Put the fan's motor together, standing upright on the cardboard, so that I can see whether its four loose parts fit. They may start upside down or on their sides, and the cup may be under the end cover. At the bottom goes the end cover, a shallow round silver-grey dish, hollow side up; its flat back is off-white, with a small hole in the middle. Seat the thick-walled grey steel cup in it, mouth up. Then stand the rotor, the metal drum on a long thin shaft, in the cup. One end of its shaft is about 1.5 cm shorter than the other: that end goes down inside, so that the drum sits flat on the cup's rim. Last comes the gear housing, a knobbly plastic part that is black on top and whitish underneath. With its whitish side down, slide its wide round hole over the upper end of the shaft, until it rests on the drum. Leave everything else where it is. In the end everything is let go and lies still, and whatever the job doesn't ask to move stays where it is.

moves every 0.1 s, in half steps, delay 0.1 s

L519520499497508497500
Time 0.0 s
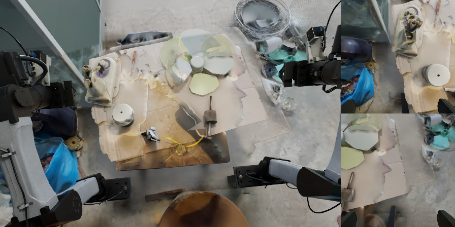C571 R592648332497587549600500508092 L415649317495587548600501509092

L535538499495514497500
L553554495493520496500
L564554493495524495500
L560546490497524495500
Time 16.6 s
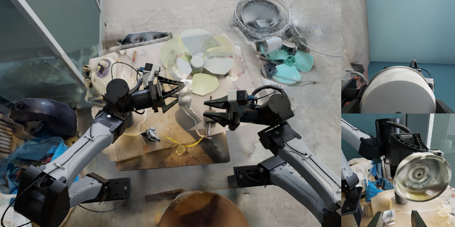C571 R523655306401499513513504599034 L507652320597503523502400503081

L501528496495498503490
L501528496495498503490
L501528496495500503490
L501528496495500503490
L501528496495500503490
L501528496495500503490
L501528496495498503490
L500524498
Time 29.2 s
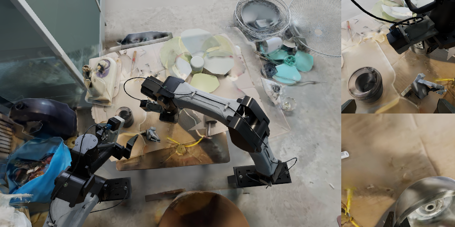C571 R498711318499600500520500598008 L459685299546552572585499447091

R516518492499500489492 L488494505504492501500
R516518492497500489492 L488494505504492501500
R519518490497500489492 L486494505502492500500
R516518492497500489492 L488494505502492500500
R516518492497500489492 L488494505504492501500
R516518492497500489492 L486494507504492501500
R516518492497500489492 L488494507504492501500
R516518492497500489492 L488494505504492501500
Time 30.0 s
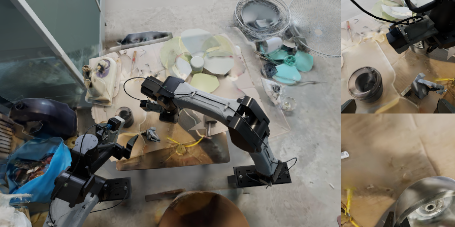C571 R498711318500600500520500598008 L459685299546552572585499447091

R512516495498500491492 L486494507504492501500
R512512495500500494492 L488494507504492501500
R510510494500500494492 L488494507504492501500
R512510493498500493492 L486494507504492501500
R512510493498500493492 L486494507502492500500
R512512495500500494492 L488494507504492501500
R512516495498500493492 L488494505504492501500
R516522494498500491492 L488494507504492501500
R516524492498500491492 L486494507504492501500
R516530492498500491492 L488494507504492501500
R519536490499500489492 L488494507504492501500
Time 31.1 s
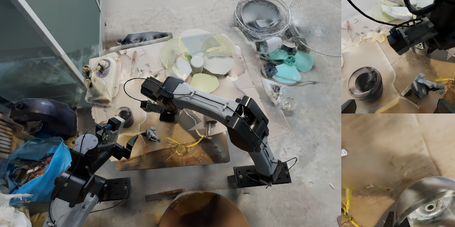C571 R498712318501600500520500598008 L459685299546552572585499447091

R521536489497500487492 L486494507504492501500
R524540487495500486492 L486494507504492501500
R524542487495500486492 L488494507504492501500
R524538487497500489492 L488494505504492501500
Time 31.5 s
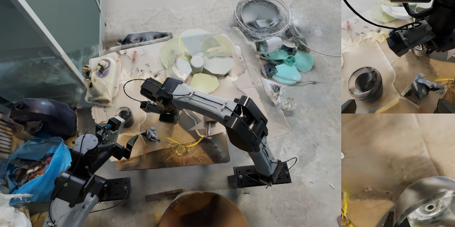C571 R498714318501600501520499598008 L459685299546552572585499447091

R526538488497500487492 L486494507504492501500
R526540488497500487492 L486494507504492501500
R524538487497500487492 L488494507504492501500
R526540486495500486492 L488494505504492501500
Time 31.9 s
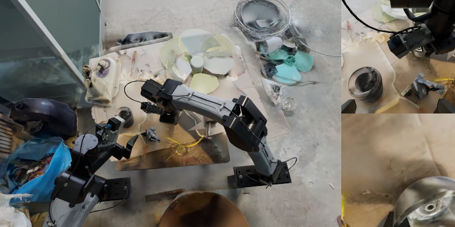C571 R498716318502600501520499598008 L459685299546552572585499447091

R526542486495500486492 L486494507504492501500
R524538487497502489492 L486494507504492501500
R526540486497502489492 L488494507504492501500
R526540486495500486492 L488494505504492501500
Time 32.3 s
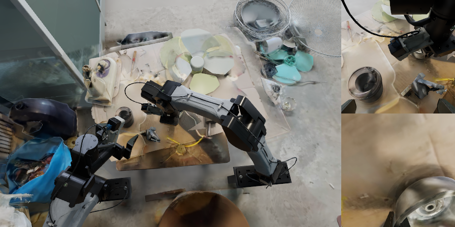C571 R498718318503600501520499598008 L459685299546552572585499447091

R500500500500500500492 L486494507504492501500
R500500500 L486494507504492501500
L488494507504492501500
L488494505504492501500
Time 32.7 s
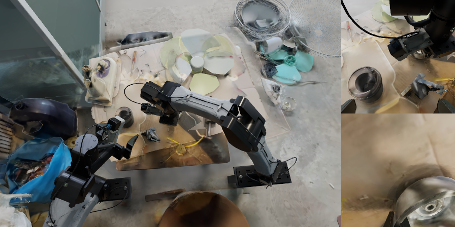C571 R498718318503600502521498598008 L459685299546552572585499447091

L486494507504492501500
R507508498499500498492 L486494507504492501500
R511512497499500496492 L488494507504492501500
R516516494498500493492 L488494505504492501500
R521520491496500491492 L486494507504492501500
R523522489494500490492 L486494507504492501500
R526528488495500488492 L488494507504492501500
R529532484493500488492 L488494505504492501500
R531532485493500488492 L486494507504492501500
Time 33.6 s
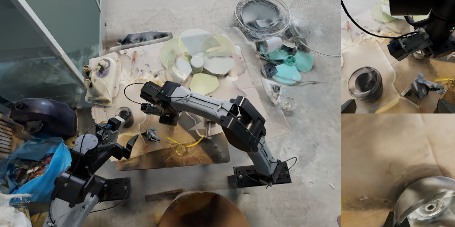C571 R498718318503600502521497598008 L459685299546552572585499447091

R531536485493500488492 L486494507504492501500
R531542485491500485492 L488494507504492501500
R500500500500500500492 L488494505504492501500
L486494507504492501500
L486494507504492501500
L488494507504492501500
R500502498500500500524 L488494505504492501500
R500502500500500500524 L486494507504492501500
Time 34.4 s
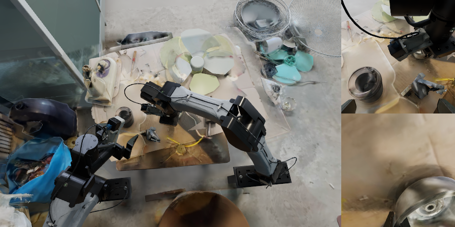C571 R498718318503600502520497598011 L459685299546552572585499447091

R502502499500500500516 L486494507504492501500
L488494507504492501500
R502502499 L488494505504492501500
R505502497 L486494507504492501500
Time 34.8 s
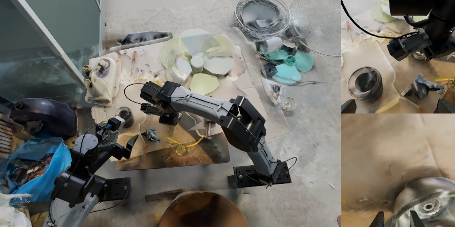C571 R498718318503600502521497598031 L459685299546552572585499447091

R503484497 L478502513498492508500
R503464497 L470508519494494515500
R500440498 L458518527486496523500
R501424496 L453512531483500527500
R506420500502500507540 L453500538485506525500
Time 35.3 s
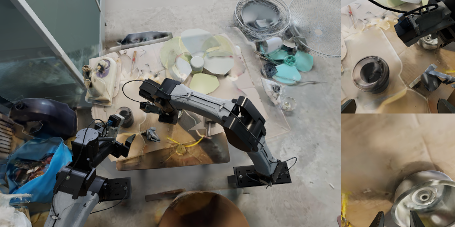C571 R498713318504600502520498598031 L454692301538563567587501450091

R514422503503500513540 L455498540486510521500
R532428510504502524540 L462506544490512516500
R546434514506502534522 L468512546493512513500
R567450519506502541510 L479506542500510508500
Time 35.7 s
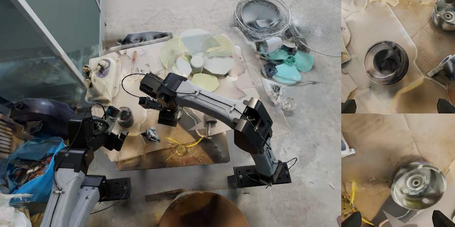C571 R498702319495600505521496598087 L447699305532578554585501448091

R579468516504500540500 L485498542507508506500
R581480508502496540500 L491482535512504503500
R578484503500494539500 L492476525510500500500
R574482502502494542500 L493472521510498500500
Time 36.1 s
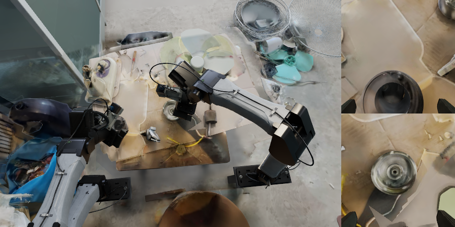C571 R509696326470595514527494596091 L446704308532581549582501443091

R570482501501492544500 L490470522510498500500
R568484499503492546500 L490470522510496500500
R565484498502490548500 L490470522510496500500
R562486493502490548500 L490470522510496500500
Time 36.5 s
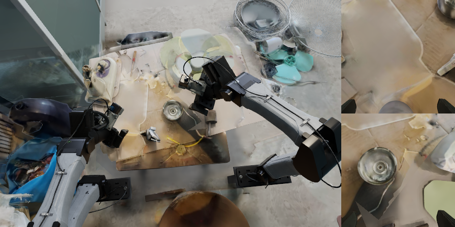C571 R521692332449583521531495595091 L446704308533581549582501443091

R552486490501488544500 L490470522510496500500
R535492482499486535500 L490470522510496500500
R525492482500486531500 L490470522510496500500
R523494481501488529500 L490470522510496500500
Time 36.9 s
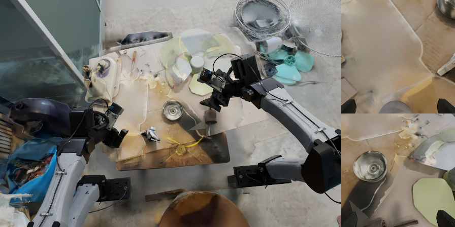C571 R530689335433570524532498595091 L446704308533581549582502443091

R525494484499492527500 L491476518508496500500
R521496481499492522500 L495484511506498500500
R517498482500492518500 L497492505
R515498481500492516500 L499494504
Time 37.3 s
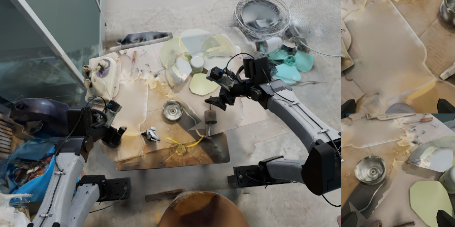C571 R533687336425561525531500595091 L445701310532579552583503444091

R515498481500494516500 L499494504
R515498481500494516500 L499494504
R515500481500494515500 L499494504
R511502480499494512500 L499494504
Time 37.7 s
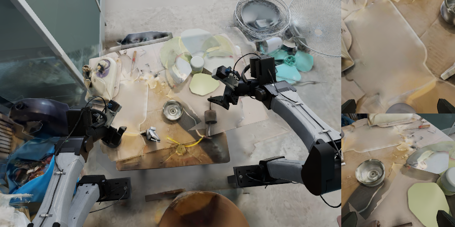C571 R536686337421555525531500595091 L445701310532579552583503444091

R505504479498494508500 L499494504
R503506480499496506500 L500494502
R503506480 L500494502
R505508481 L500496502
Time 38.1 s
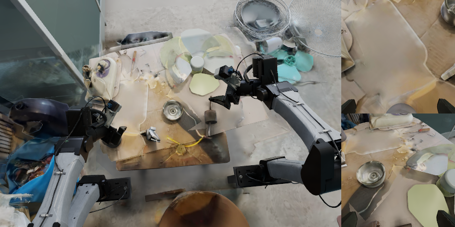C571 R536685337419553525530500595091 L445701310532579552583503444091

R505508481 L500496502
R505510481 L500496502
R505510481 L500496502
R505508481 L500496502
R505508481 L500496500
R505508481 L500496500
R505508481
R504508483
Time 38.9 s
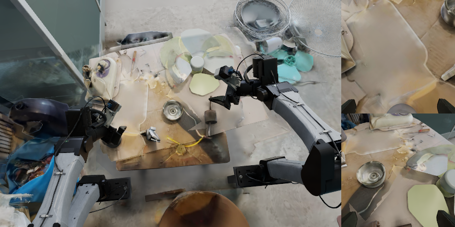C571 R536685337419553525530500595091 L445700311532579553583504444091

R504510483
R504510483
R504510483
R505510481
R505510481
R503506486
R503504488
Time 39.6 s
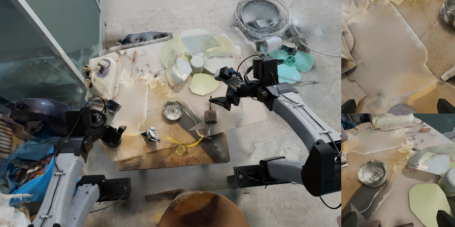C571 R537686336419553525529501596091 L445700311532578553583504444091

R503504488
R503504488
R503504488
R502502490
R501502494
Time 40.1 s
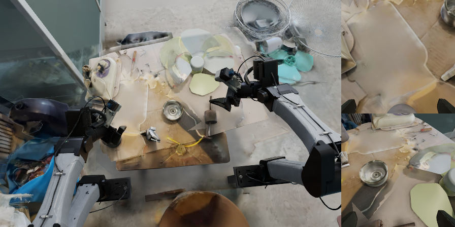C571 R537686335418552524529501596091 L445700311532578553583504444091

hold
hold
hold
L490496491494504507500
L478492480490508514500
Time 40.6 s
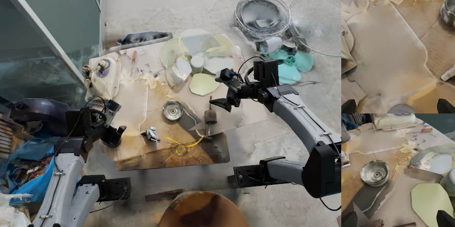C571 R537686335418552524529502596091 L445700310532579553583504444091

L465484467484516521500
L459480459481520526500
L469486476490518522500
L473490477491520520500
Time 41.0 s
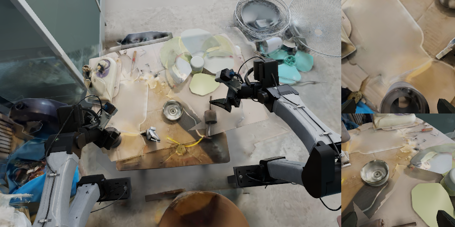C571 R537686335418552524529502596091 L441696304528586543579504439091

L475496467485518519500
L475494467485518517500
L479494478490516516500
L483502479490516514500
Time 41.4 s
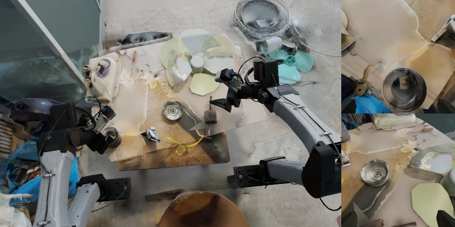C571 R537686335418552524529502596091 L438693299526590535574505432091

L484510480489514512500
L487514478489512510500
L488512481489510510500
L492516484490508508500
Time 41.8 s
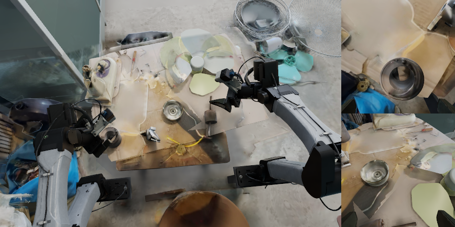C571 R537686335418552524529502596091 L436693296524592530569505427091

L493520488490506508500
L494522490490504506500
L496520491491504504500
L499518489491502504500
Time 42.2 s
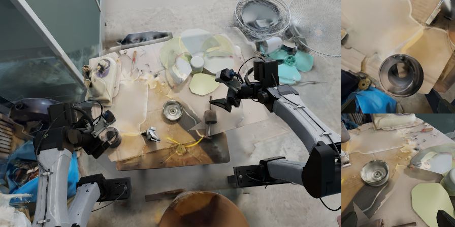C571 R537686335418552524529502596091 L436694295523593528566506425091

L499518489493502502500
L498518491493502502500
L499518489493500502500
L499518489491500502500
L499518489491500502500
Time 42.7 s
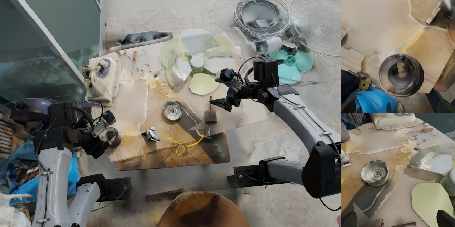C571 R537686335418552524529502596091 L435694295523593527566506425091

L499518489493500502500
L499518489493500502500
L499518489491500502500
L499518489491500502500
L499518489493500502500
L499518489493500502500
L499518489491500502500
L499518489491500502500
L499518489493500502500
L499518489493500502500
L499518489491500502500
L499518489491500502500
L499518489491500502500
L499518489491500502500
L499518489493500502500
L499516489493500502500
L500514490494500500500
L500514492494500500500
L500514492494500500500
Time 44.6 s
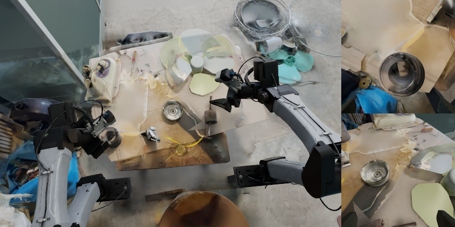C571 R537686335418552524529502596091 L435694295522594527566506425091

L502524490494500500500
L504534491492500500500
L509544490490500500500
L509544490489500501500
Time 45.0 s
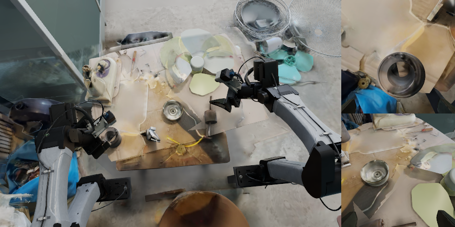C571 R537686335418552524529502596091 L435696295522594526566505425091

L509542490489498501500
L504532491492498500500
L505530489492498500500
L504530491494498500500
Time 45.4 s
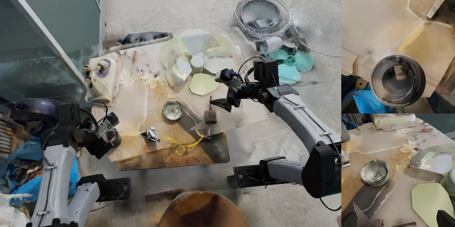C571 R537686335418552524529502596091 L436700295522595523565504424091

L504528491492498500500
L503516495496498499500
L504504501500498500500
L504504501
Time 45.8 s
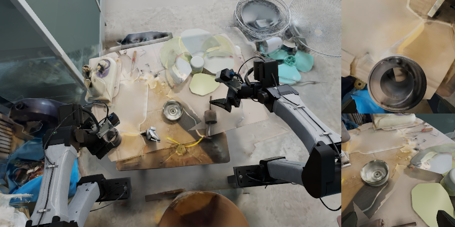C571 R537686335418552524529502596091 L436702295522595523565503424091

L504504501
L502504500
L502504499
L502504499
